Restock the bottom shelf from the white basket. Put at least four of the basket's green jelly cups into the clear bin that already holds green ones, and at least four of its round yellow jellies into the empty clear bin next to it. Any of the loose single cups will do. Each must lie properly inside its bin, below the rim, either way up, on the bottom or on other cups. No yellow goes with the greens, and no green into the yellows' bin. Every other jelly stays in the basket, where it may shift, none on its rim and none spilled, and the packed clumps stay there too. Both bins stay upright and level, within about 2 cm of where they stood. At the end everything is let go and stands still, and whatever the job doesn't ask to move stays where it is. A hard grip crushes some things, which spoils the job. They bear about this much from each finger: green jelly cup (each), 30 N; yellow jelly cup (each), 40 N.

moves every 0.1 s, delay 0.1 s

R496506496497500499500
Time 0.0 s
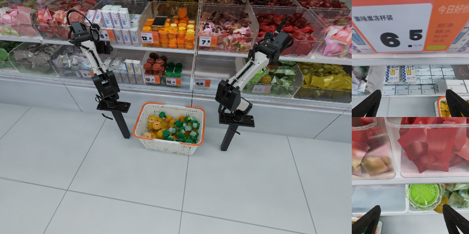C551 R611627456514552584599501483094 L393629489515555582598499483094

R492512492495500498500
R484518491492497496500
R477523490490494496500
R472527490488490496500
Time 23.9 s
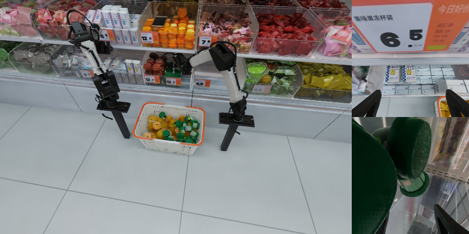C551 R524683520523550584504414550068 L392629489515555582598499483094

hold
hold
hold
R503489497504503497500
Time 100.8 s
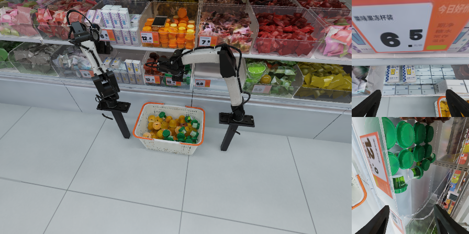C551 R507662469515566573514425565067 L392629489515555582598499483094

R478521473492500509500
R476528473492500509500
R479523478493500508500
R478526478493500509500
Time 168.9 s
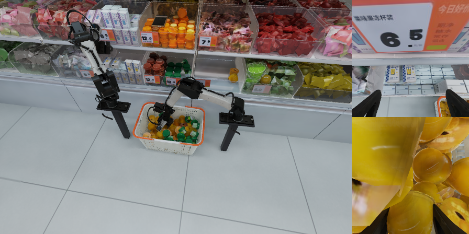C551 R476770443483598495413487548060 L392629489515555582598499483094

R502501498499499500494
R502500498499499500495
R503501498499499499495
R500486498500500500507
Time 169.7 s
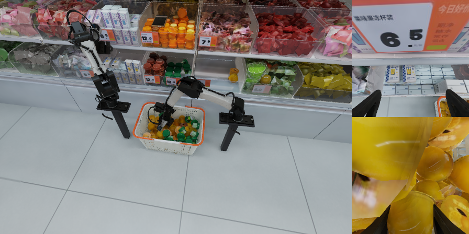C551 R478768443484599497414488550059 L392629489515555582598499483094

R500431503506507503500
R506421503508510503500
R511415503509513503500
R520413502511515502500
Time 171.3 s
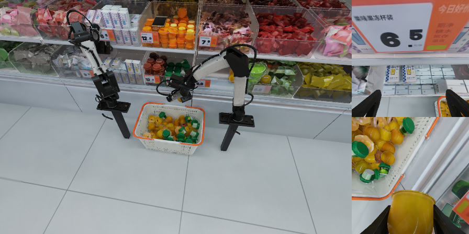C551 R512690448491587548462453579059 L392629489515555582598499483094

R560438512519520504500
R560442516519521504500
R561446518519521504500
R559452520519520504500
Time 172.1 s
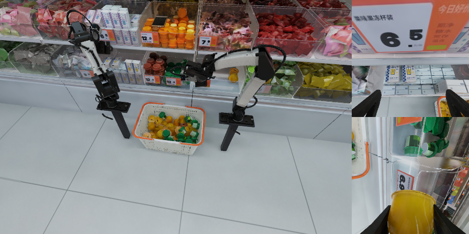C551 R538662457505569572499428569059 L392629489515555582598499483094

R546474529519521507500
R544478529520521506500
R543481529520521506500
R539487528518520505500
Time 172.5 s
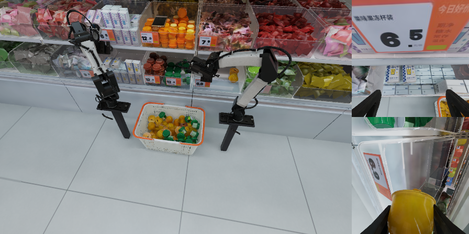C551 R551659465519560578514420558059 L392629489515555582598499483094

R534490525516518504500
R525490519514514503500
R519494515512511501500
R516499512510509499500
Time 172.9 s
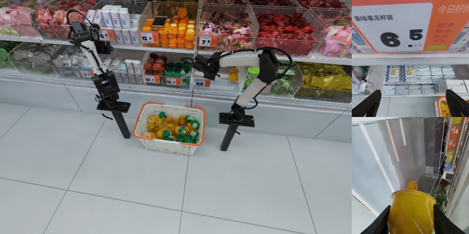C551 R559658472531553579525415547059 L392629489515555582598499483094

R516501511508508497500
R515499508507507498500
R514496507507506499500
R515495506507506499500
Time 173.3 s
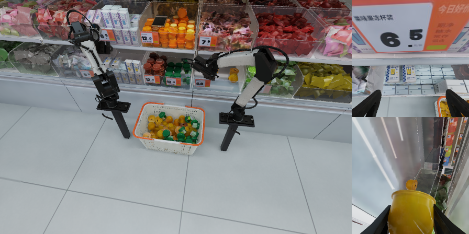C551 R561661475537551578526414544059 L392629489515555582598499483094

R514494505506505498500
R510490503506503499500
R506486501506501500500
R505485501506501500500
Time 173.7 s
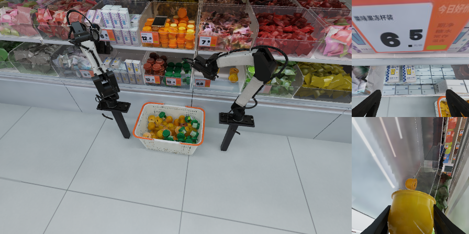C551 R563662476539550577528414542059 L392629489515555582598499483094

R505485501506501500500
R505486501506501500500
R505486501506501500500
R505486501506501500500
R505485501506501500500
R505486501506501500500
R505487501506501500500
R505487501505500500500
R504487501505500500500
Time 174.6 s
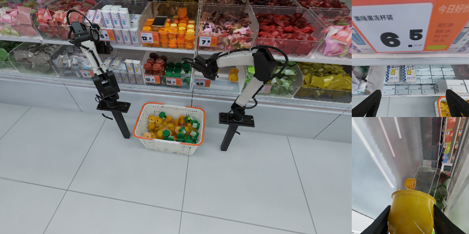C551 R563661476540549578527413541059 L392629489515555582598499483094

R504488500505500501500
R504488500505500500500
R504488500505500500500
R504488500505500501500
R504488500505500501500
R504488500505500501500
R504489500504500501500
R505488500505501501500
R505489500505500501500
R504488500505500501500
R504489500504500501500
R504489500504500500500
R504489500504500500500
R504489500504500500500
R504489500504500500500
R509484503506499498500
R514481505507498497500
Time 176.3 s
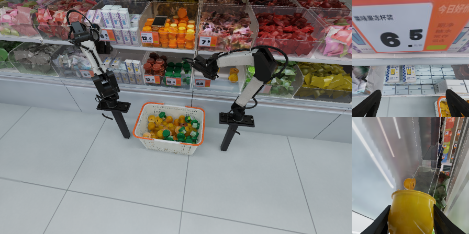C551 R563660477540548578527412540059 L392629489515555582598499483094

R519484510508499493500
R521489514507500489500
R517498519505501487500
R513503522504502488500
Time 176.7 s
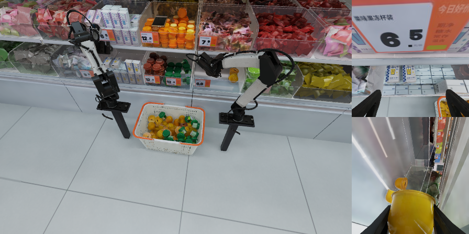C551 R569656479542540581522409534059 L392629489515555582598499483094

R510507526504503490500
R508512528503504491500
R507514526503505494500
R507512522505506498500
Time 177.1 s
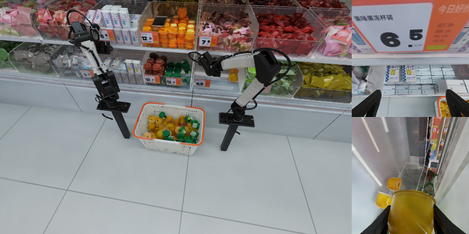C551 R573659486549534580515406531059 L392629489515555582598499483094

R507514517507507502500
R508520513507509504500
R508525509504509503500
R508526507502510504500
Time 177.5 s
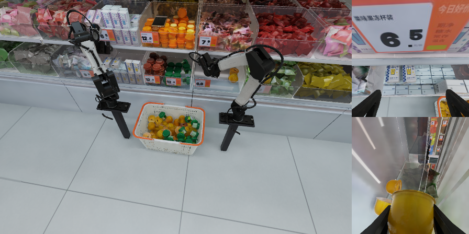C551 R575663492555531578516405527059 L392629489515555582598499483094

R508525507500510506500
R508523508499509507500
R507520512498508510500
R506521515497506514500
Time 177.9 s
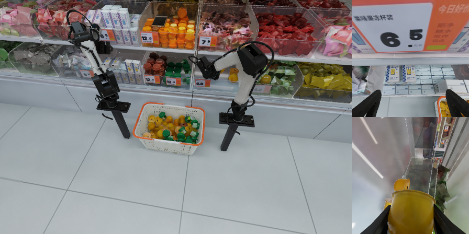C551 R577671493560533573519406527059 L392629489515555582598499483094

R509523516497504517500
R512525516498501519500
R513521517502499520500
R513518518504497520500
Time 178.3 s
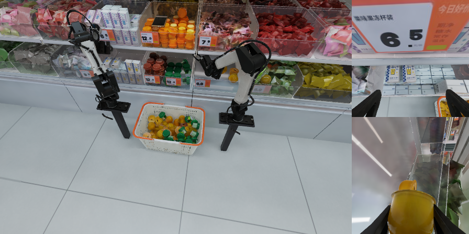C551 R583676497562542567534409525059 L392629489515555582598499483094

R511517517502495516500
R507512519502494513500
R502509518502493511500
R500510514501494508500
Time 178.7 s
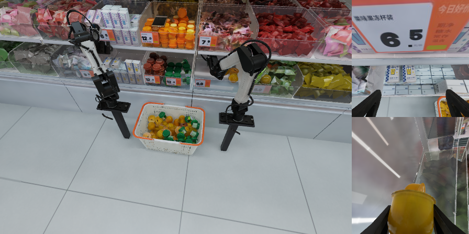C551 R590681501558548566545414524059 L392629489515555582598499483094

R500511511500495506500
R501512508499496505500
R501514506498496504500
R499509506499497503514
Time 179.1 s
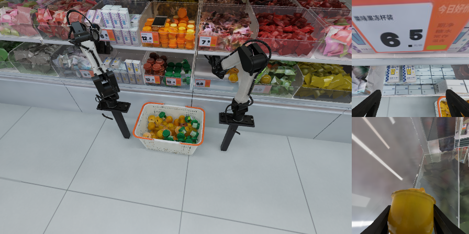C551 R591682503555549567548415523059 L392629489515555582598499483094

R497504506501498503509
R496503506501498503500
R496503505501498502500
R496503505
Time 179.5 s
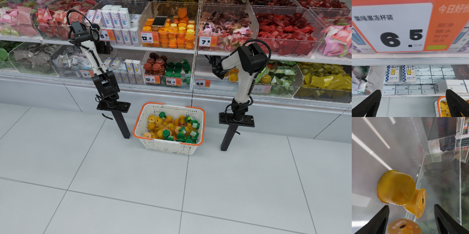C551 R592682504555550567548415523068 L392629489515555582598499483094

R496503505
R496503505
R496504505
R496503505
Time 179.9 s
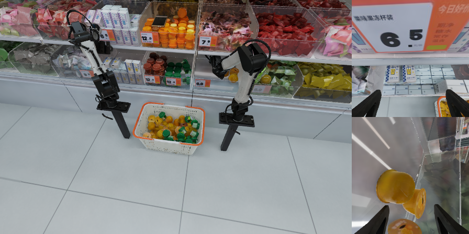C551 R592682504555549567548415522068 L392629489515555582598499483094

R496504504
R497504504
R497504504
R497504503
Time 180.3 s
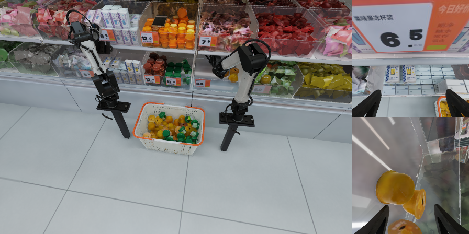C551 R592682504555549568549415522068 L392629489515555582598499483094

R497504503
R497504503
R497504503
R497504503
R497504503
R497504503
R497504503
R497503502
R497502502
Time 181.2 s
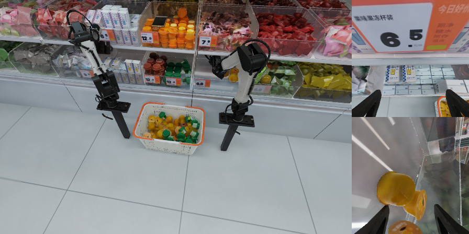C551 R592682505555549568549415522068 L392629489515555582598499483094

R498502502
R498502502
R498502502
R498502501
R498502501
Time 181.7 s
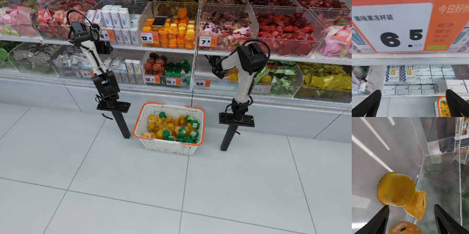C551 R591682505554549568549415522068 L392629489515555582598499483094

R498502501
R499502501
R498503490496502496500
R497504479494504491500
R492497473494505487500
R487488471496505484500
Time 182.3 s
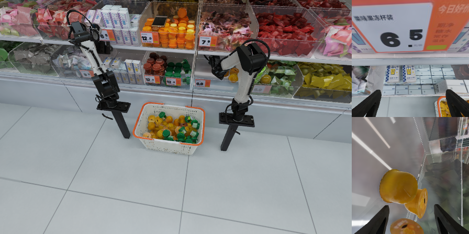C551 R590683503556549567546415524068 L392629489515555582598499483094

R482478477498503483500
R479472482500502482500
R481470484502499483500
R484470484503496484500
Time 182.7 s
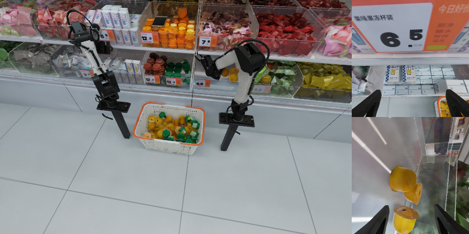C551 R581678498560543567534410527068 L392629489515555582598499483094

R489472483505494487500
R492469484507493491500
R495469483505492492500
R497471485502491492500
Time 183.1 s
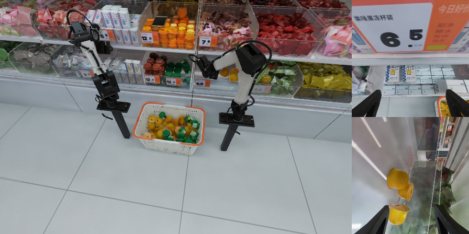C551 R576672495558535573524407526068 L392629489515555582598499483094

R496472485498490493500
R495474484493488493500
R494479480493490496500
R495487476491491499500
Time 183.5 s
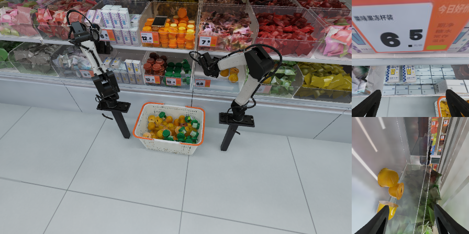C551 R574662492552533579519405527068 L392629489515555582598499483094

R494492472491493500500
R494494468491494503500
R493493464492494504500
R494493461492494504500
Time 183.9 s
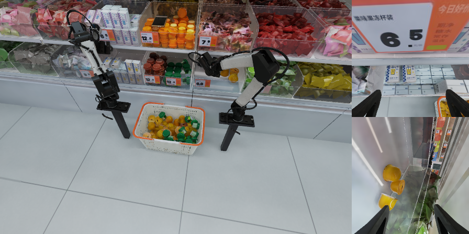C551 R571660486545539580516408535068 L392629489515555582598499483094

R492490458491492502500
R491488456489490501500
R486488456487487499500
R484490456486485498500
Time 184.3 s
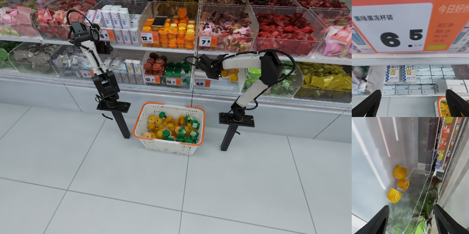C551 R566658476537545582514411543068 L392629489515555582598499483094

R492495468489490497500
R492506472488491495500
R488515475487492492500
R483517476488491492500
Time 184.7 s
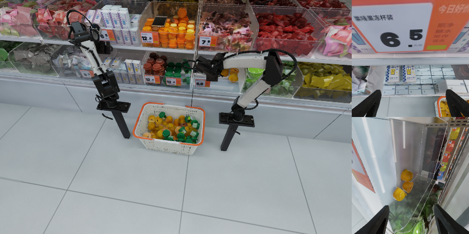C551 R558657467525554581505416554068 L392629489515555582598499483094

R479522476487489492500
R481524476488489493500
R480524475488488494500
R479528476488488493500
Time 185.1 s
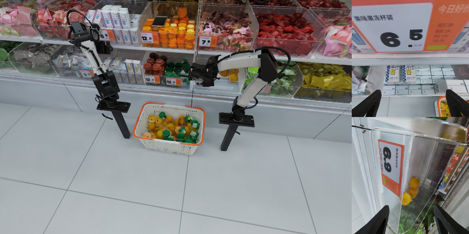C551 R550664460519561577493423563068 L392629489515555582598499483094

R479532478488488493500
R478536478488488493500
R484530482490490494500
R485532483490489493500
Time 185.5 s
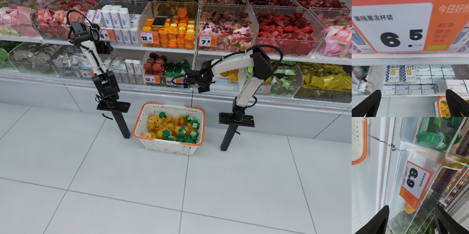C551 R541672455513568572482430569068 L392629489515555582598499483094

R486536483489488492500
R484540482489487491500
R483543482488487490507
R482544484488487490507
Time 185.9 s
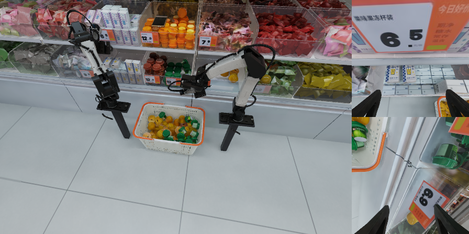C551 R535681452509574567472437573069 L392629489515555582598499483094

R482545485487486491500
R487534487490489493500
R486532489490489494500
R483534492490489494500
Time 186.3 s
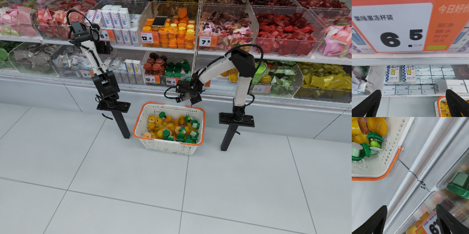C551 R528693450507579560461446575074 L392629489515555582598499483094

R480539493489488493500
R479541494488488493500
R477539494488488494500
R478538495488488495500
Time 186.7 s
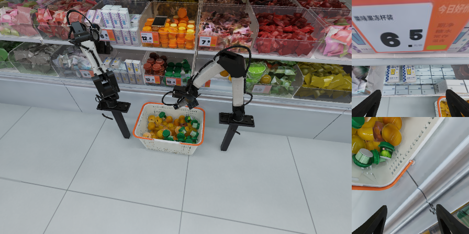C551 R522706449506584553450456575074 L392629489515555582598499483094

R480540495488487494500
R482541495488487494500
R483542495488487494500
R488531495490490495500
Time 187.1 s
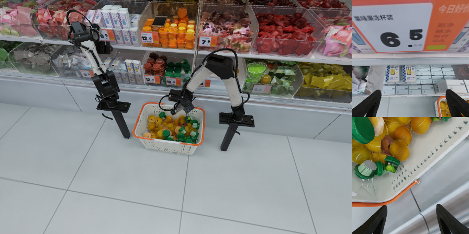C551 R516719449505589546440466572074 L392629489515555582598499483094

R489531495490490495500
R489531495490491495500
R491533495490491494500
R495529495490492494500
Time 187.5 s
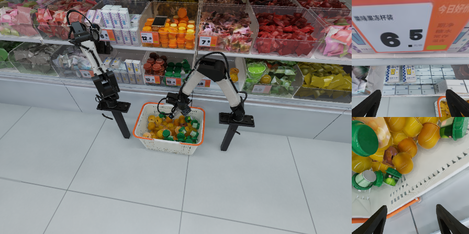C551 R511729449504592540432473569074 L392629489515555582598499483094

R499524495492493494500
R500520495493495495500
R502518496494496495500
R504516495494497495500
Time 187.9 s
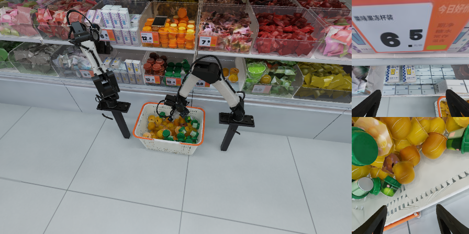C551 R508735449504593536428477566074 L392629489515555582598499483094

R505514496494498495500
R505513496495498495500
R505512495495498495500
R509509496497499494500
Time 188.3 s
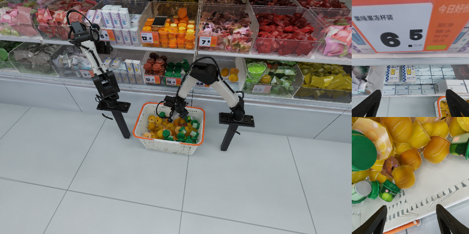C551 R507739450504594535427479565074 L392629489515555582598499483094

R512506497499500494500
R512504496499500494500
R511504496498500495500
R511504496498500495500
R511504496498500495500
R511504496498500495500
R512504496498500494500
R511504496498500495500
R511503496498500495500
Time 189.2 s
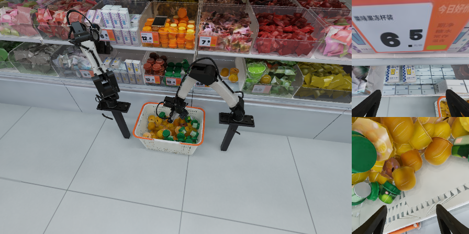C551 R507740450505594534426480564074 L392629489515555582598499483094

R509502496498500495500
R509502496498500495500
R509502497499500495500
R509501497499500496500
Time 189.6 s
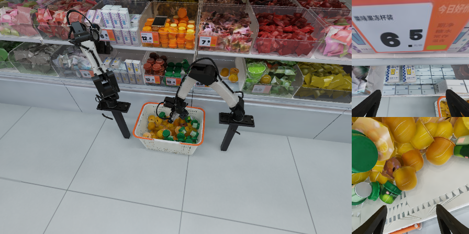C551 R508741450506594534426481565074 L392629489515555582598499483094

R508501497499500496500
R508501497499500496500
R508505493498496494500
R508510488497493492500
R506522493497493494500
R503531500497494496500
R502536505497495498500
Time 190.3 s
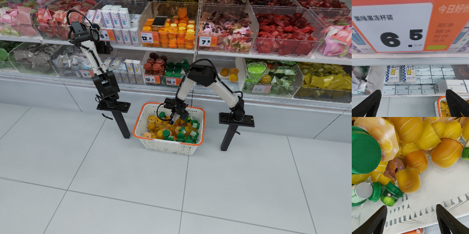C551 R509743449508594534424484563074 L392629489515555582598499483094

R499534508498496500500
R498529510
R497521509
R497517506
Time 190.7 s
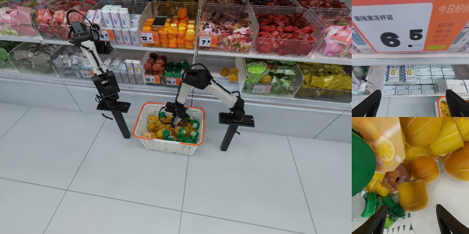C551 R511756452510594533421487560074 L392629489515555582598499483094

R499514503498499500500
R501513502
R504513503
R506512503
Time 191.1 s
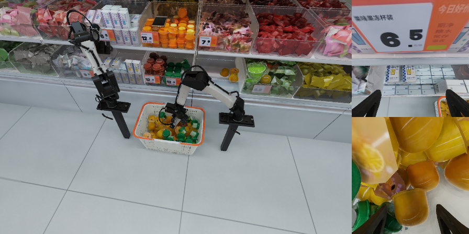C551 R509759452508594533421486560074 L392629489515555582598499483094

R508511503499501497500
R509511504499501497500
R510509504499501497500
R511506504500501496500
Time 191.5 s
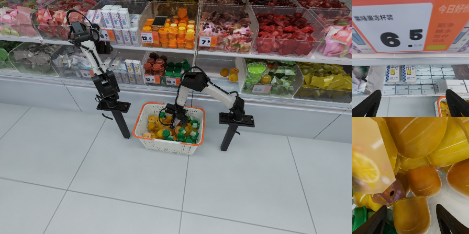C551 R509763453507595531421486560074 L392629489515555582598499483094

R513504504502501495500
R513503504502501495500
R513502504502501495500
R513502504502501495500
R513502504502501495500
R513502504502501495500
R513502504502501495500
R512502504502501496500
R512502504502501496500
R511502504502501496500
R511501504502501496500
R511501504502501496495
R511501504502501496495
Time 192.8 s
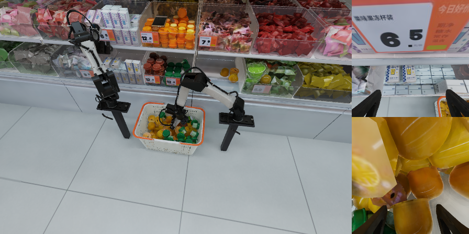C551 R509764453507595531421486560074 L392629489515555582598499483094

R510501504502501496494
R510500505502501496494
R510499505502501496494
R509499505502501497494
